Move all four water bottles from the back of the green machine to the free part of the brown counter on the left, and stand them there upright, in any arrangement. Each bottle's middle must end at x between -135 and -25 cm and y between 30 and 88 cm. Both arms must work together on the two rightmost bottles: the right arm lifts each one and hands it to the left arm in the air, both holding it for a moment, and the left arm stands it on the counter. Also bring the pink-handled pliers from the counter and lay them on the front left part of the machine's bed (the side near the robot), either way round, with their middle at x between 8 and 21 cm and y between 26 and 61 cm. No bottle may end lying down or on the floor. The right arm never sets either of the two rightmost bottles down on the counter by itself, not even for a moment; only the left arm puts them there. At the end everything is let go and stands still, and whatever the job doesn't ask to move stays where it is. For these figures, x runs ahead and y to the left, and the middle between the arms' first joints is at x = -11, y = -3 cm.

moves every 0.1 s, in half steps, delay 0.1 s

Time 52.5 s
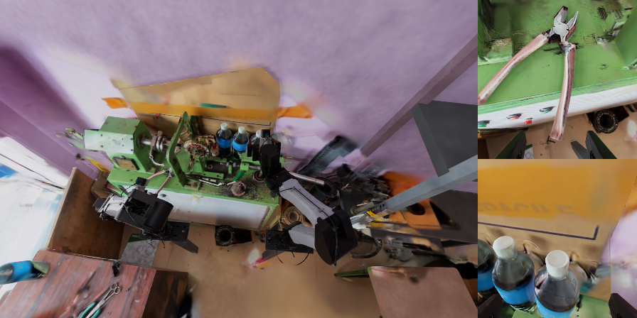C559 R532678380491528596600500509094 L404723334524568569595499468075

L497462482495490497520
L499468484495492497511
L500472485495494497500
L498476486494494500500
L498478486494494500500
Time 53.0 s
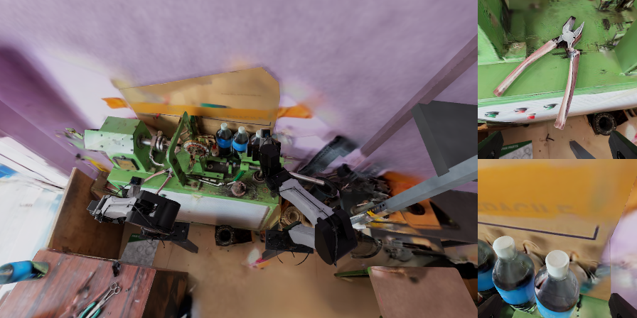C559 R532678380491528596600500509094 L403718333520568571597498474093

L496478485494494500500
L494480485494494500500
L496486487494496500500
L499492490494498500500
L501494489494500502500
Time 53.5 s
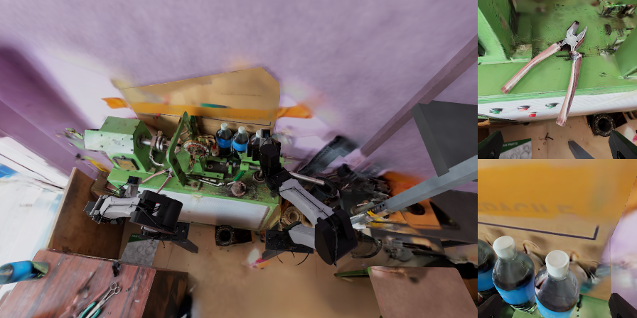C559 R532678380491528596600500509094 L402715332518568571597498477093

L499496490494500502500
L497496490495500504500
L497496490495500504500
L498496492495500504500
L499498496
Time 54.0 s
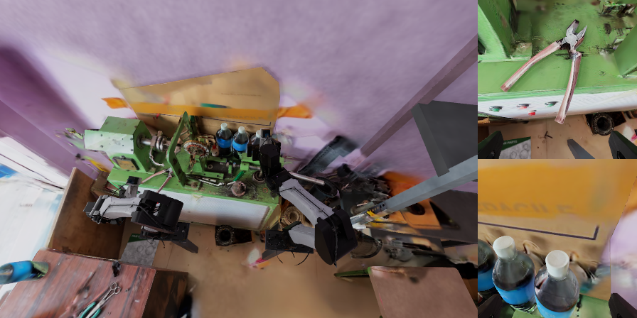C559 R532678380491528596600500509094 L402715331517569570598498478093

hold
hold
hold
hold
hold
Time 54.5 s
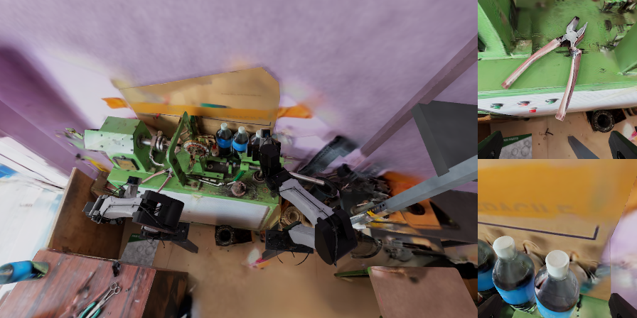C559 R532678380491528596600500509094 L402715331517570569598498478093

L502470506504494499500
L503440510506488498500
L504420515510482497500
R500512523502498499491 L514412519512482492500
R498522544502498499491 L523412523515482485500
R499528561502498499495 L524414524516484483500
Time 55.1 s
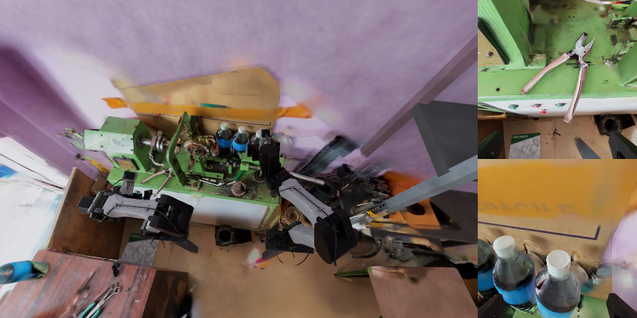C559 R531681382490529595599500510086 L401701332507568573599505486093

R500514558504500501490 L524412526518488484500
R496488553509500504491 L524412526518492484500
R493468550514498506495 L524414526519494486500
R496464545514498506490 L527412530520496488500
R499472540511498503490 L530412531521498488500
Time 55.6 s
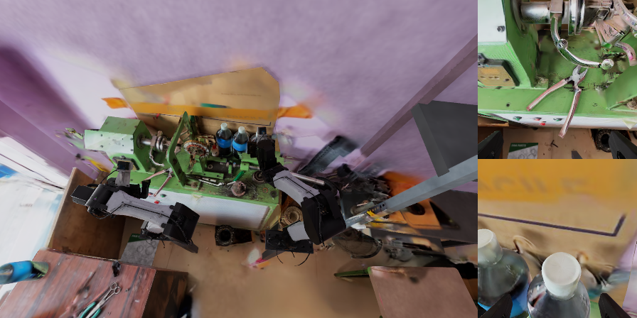C559 R531688391491532594600500510072 L405684336505562578600503491093

R499476534509500502495 L527414530521498488500
R498476530509500502495 L527414530522496490500
R499476527509500502495 L530414531522498490500
R501476525509500502500 L530414533523498491500
R502476522509500502500 L524410535525496493500
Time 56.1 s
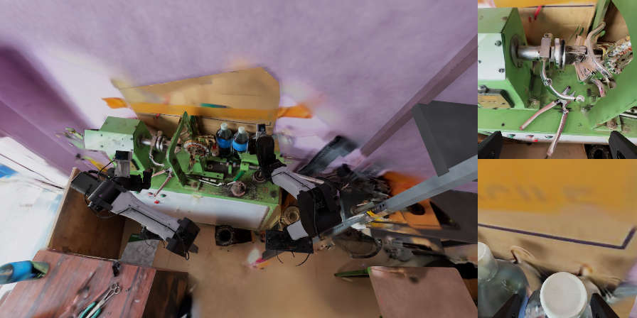C559 R530688394490532594599500510063 L413668341509554584599500489093

R502476520509500502500 L521410536526494495500
R504476520509500502500 L516412535524492497500
R503476518509500502460 L499434527518490499500
R504476515507500502460 L483458521515486500500
R502474514507500502460 L475476515511486501500
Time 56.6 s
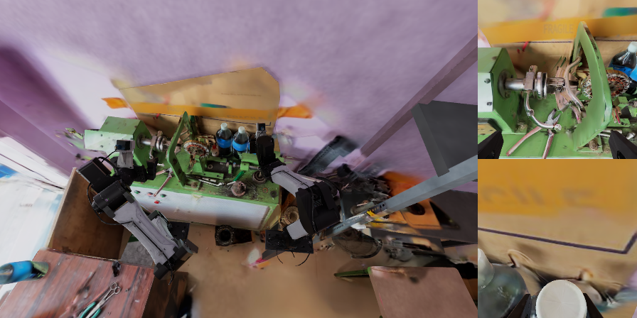C559 R531688396492530595600500509034 L419656345513545589599497488093

R499480511506498500467 L479482512509490504500
R498484509504498501470 L484484511508494506500
R498490507502498501473 L486486510508496506500
R498490507502498501473 L488488508506498507500
R500490506502500501474 L493492506505500505500
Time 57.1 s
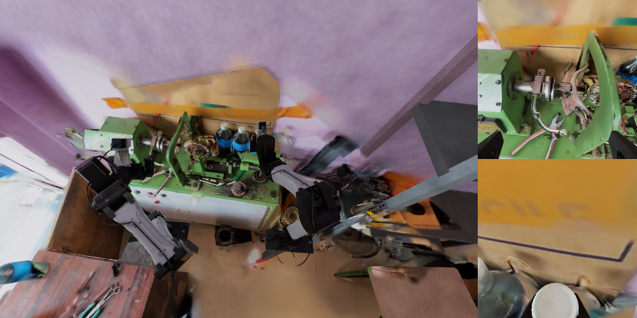C559 R530687397491529595600500510027 L417654345509542590600497492093

R502482506506500500490 L517476508507504502500
R504474507511500501490 L543458511511510501500
R504470507513500501490 L548452509510510499500
R507460509513502502490 L548440507515506500500
R507450509516502504490 L544436508516502498500
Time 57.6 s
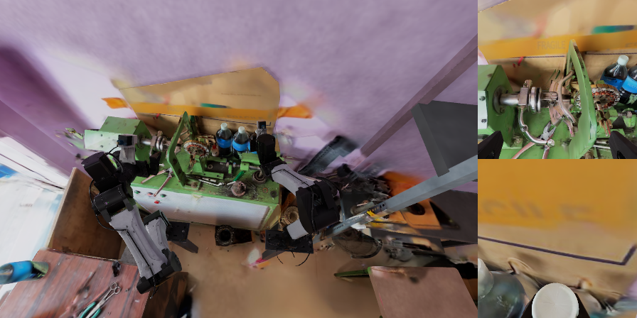C559 R530687397489529595599500512027 L426649347518538591598499481093

R507444509516502504490 L540444509514502498500
R509432508518504503490 L540452507515500496500
R509418508520504503490 L543460506517500495500
R510412507520504503490 L540468503515500496500
R510396507522504504490 L539478506515500496500
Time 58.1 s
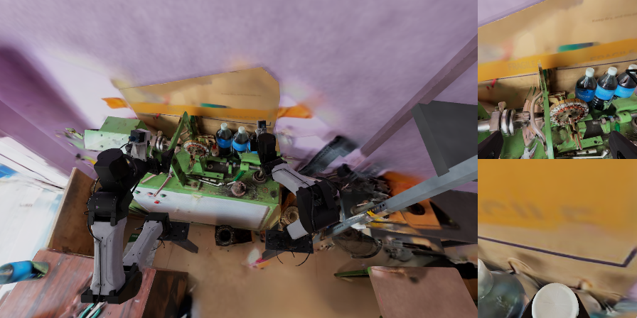C559 R530686398488531594599499513027 L443641346536529588593499462093

R512378507524504506490 L539492512513498494500
R512372505527506507490 L536498510511500495500
R512350505529506508490 L542494509513504494500
R512350505534506509490 L518488512511494495500
R512350505537506512490 L507488510510494497500
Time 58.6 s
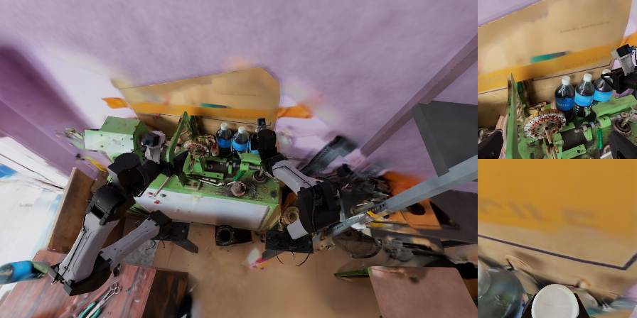C559 R531686398489539591599496513027 L454641346545523586589499454093

R509352504541506513490 L493490510506490498500
R507352504544506515490 L489496512502492499500
R505350505544506515490 L492502509500494500500
R507350504544506515490 L495504505
R507354504544506515490 L499504504
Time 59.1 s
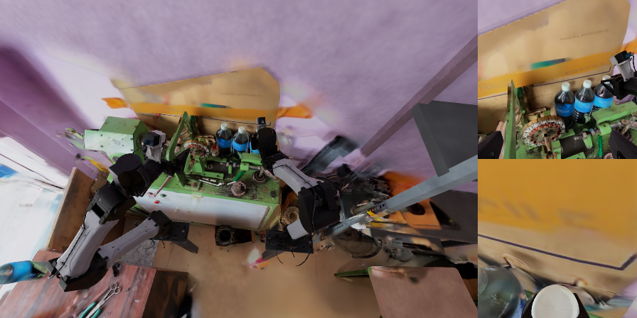C559 R531685398490540591599495513027 L453640346542520588590499457093

R510336505544506515490 L531504499504510501500
R506356507539504514490 L531502499504510499500
R503384510532502512490 L532502497504510499500
R500398506524502510490 L542496501506514498500
R498392509519500507490 L564498498508522498500
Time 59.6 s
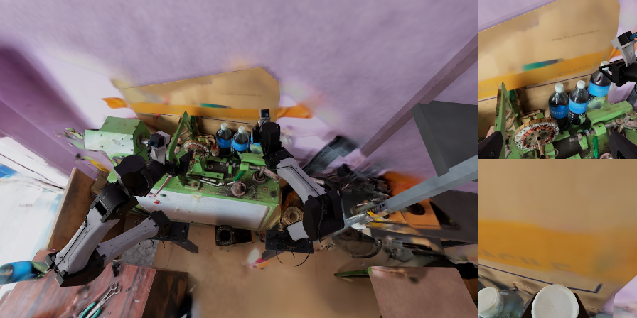C559 R532670398490530595599497511027 L457640346547518586588499452093

R498390509521500507490 L564500498506522498500
R498380499521498509490 L566502498506524498500
R496380487519496507490 L565496496507524496500
R495376481517496508490 L567496493509526495500
R489378462515490508490 L570496490509530495500
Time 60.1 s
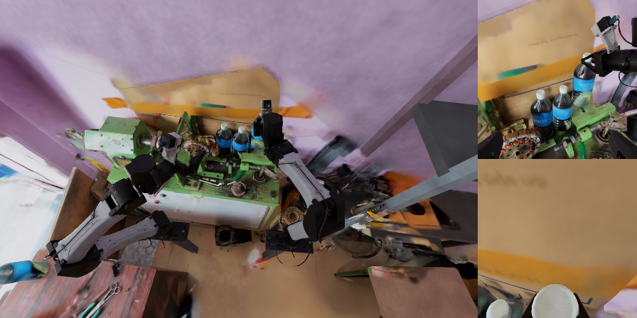C559 R532655397490530595599497511027 L469641346559515579580498441093

R485388446513486509490 L570496490510530497500
R477404436508482506490 L571494488510532497500
R474434451505484505490 L555492488508526498500
R462442455505480505490 L554494487508526498500
R454446455505476505490 L558496485508528498500
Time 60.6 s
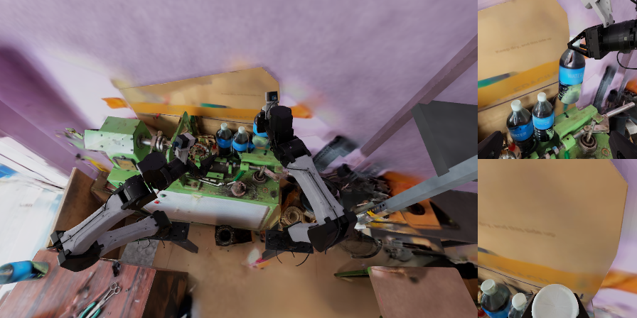C559 R532639387485528595599498516027 L479642346569511571572498430093

R445440447505472505490 L566498483508532498500
R453444459508476506490 L552502485506526498500
R451434458511474509490 L534498486506518498500
R446430457511472509490 L519494486506512498500
R434428452510470507490 L513492488504510501500
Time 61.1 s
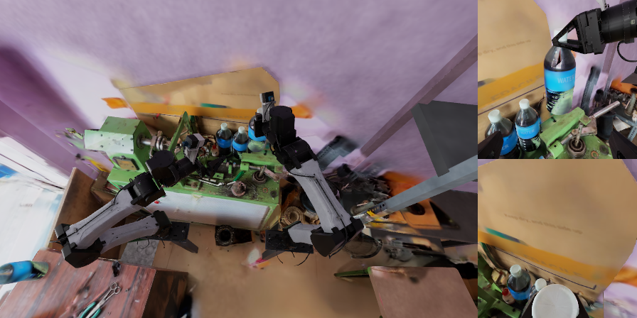C559 R525633378473532591596498529027 L487643345577509564564498423093

R444442464510474507490 L509496489504508501500
R442442465509472508490 L507496490505508503500
R443442466506472507490 L506496492502506501500
R438438466505470505490 L505500495
R438448478506472507490 L501498498
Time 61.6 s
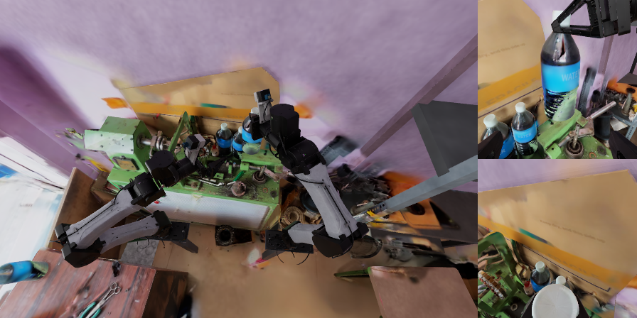C559 R518621366460530586590499543027 L488642344579509561561499421093

R434466494502474506490 L499496498
R435486506499476502490
R434494510496478499490
R437494512498480501490
R443490510501480504490
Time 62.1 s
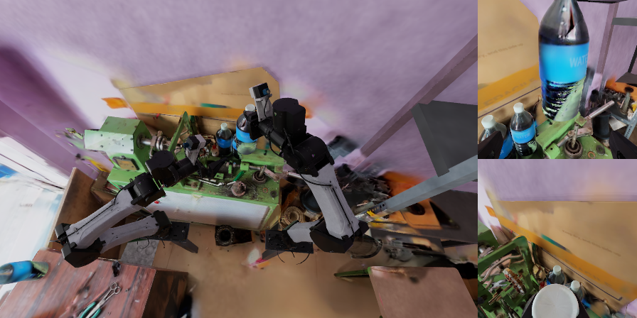C559 R512614361450531581585500553027 L488642344579509561561499421093

R447488511502482506490
R449488512504484505490
R448488515504486505490
R447488517504486505490
R447490519502486506490
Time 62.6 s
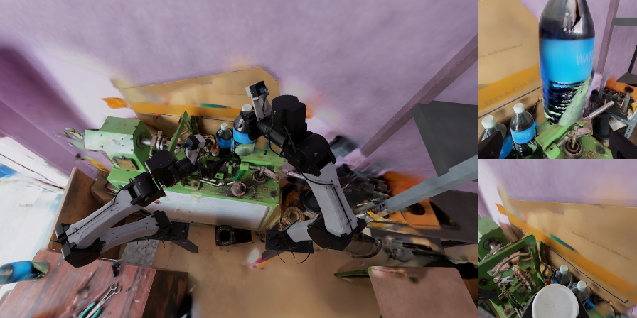C559 R510611359446531578582500557027 L488642344579508561561499421093

R452494522502488506490
R455498523504488505490
R457502525504490505490
R457502525504490505490
R458500527504492505490
